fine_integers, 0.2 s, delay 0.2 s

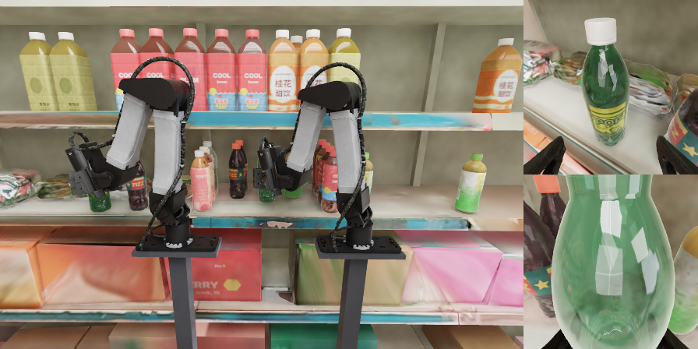R 309 2 107, 97 12 -19, 12 -99 1, 63. L 177 526 129, 85 48 -22, 49 -87 -2, 86. Camera -654 8 391, 96 1 -28, 1 -100 0
30869,187,10695,-23706,-1594,-19526,6261,17725,52564,12878,-21578,-5437,-17095,8583

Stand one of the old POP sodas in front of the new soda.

31635,371,11246,-23193,-1036,-19954,8602,17728,52564,12884,-21576,-5434,-17096,8636
